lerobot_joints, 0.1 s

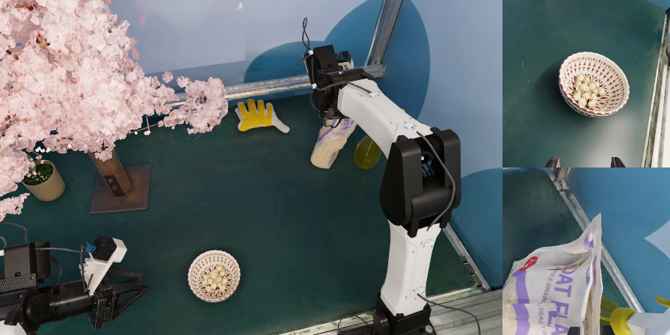R joints 5 112 101 -47 42 16, 484 -379 195, 42 -64 -64, -51 -76 41, 15. L joints 0 53 29 -43 58 42, 173 164 138, 21 -85 -49, -86 -40 32, 34. Camera -98 11 807, 59 -14 -80, -22 -98 1
{"right_j1.pos": 4.8, "right_j2.pos": 112.5, "right_j3.pos": 100.6, "right_j4.pos": -47.3, "right_j5.pos": 42.0, "right_j6.pos": 16.3, "right_grip.pos": 16, "left_j1.pos": -0.2, "left_j2.pos": 52.7, "left_j3.pos": 29.4, "left_j4.pos": -43.2, "left_j5.pos": 57.7, "left_j6.pos": 41.8, "left_grip.pos": 36}

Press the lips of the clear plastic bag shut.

{"right_j1.pos": 5.2, "right_j2.pos": 113.5, "right_j3.pos": 100.4, "right_j4.pos": -47.0, "right_j5.pos": 38.1, "right_j6.pos": 18.2, "right_grip.pos": 52, "left_j1.pos": -0.2, "left_j2.pos": 52.7, "left_j3.pos": 29.4, "left_j4.pos": -43.2, "left_j5.pos": 57.7, "left_j6.pos": 41.8, "left_grip.pos": 37}
